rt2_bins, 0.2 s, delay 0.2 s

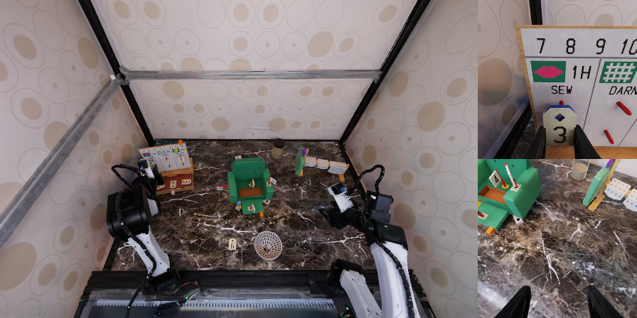R 222 -281 178, 66 34 -67, 47 -88 1, 55. L 450 460 127, 97 20 -10, 20 -98 1, 29. Camera -123 63 884, 64 -1 -77, -1 -100 1

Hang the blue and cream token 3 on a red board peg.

0 128 128 128 128 128 128 108 129 128 128 128 128 128 255
